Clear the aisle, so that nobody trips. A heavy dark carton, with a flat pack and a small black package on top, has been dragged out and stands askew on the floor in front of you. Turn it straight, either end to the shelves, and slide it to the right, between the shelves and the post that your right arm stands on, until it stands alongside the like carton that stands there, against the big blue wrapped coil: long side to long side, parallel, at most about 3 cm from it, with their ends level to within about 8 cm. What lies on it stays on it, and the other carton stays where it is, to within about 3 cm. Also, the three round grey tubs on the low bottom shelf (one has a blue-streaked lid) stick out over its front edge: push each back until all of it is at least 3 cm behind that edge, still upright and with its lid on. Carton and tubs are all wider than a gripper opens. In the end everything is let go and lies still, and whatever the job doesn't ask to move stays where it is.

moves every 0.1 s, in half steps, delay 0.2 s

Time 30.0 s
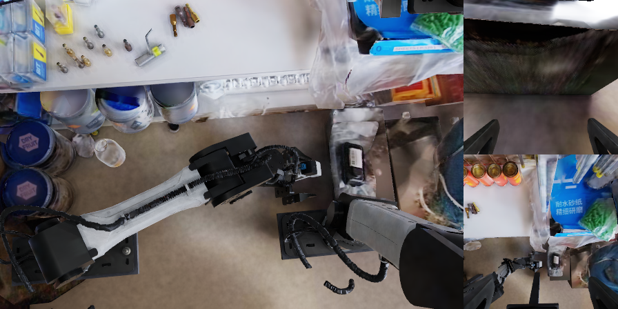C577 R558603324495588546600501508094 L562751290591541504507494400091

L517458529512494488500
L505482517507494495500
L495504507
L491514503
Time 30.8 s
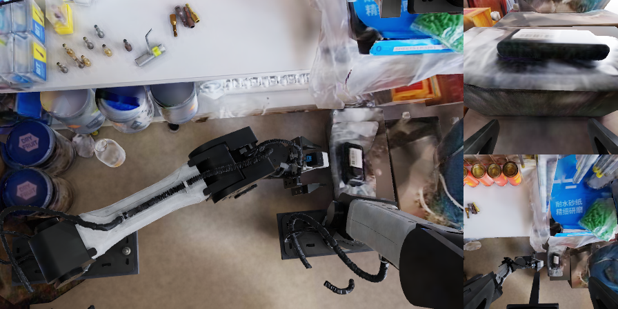C577 R558603324495588546600501508094 L567742296594532509510501400091

L495512495
L495510495
L495510495
L495510495
L495510495
L497510495
L497508495
L497508495
L497508495
L496508497
L496508497
L497508495
L496508497
L496508497
L496508497
L496508497
L465506502496490510500
L436506505495478515500
L437494511498474514500
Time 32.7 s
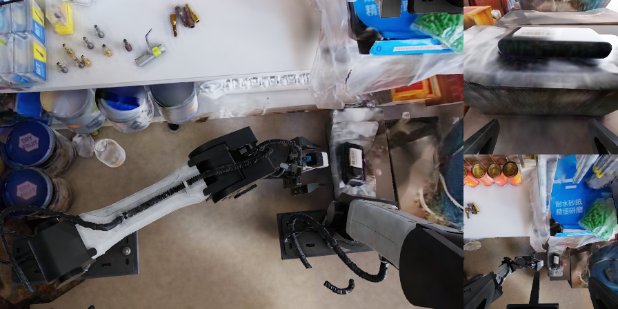C577 R558603324495588546600501508094 L566743296594533510510501401091

L456456533505468505494
L478418555511464494494
L494406558512468488500
L486412558510466490495
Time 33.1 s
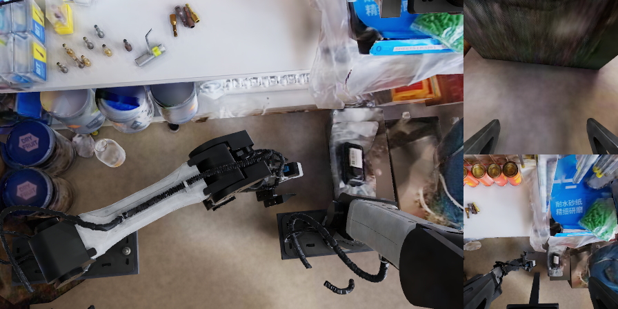C577 R558603324495588546600501508094 L547754291583553516521497402088

L470422558507462493495
L475428552507464493500
L469432551505462495495
L466434553505460495495
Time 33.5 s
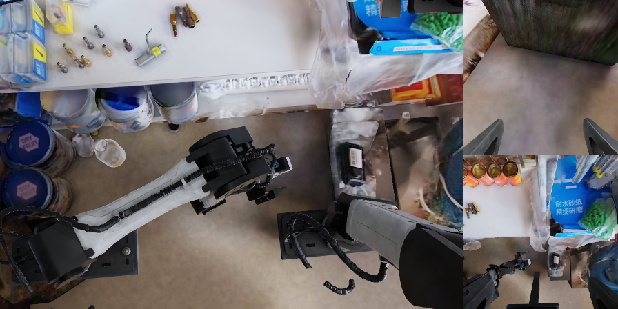C577 R558603324495588546600501508094 L535750293574560529537499407082

L479430553506466491500
L472430556506460491494
L466432557505456493494
L481436552506464489500
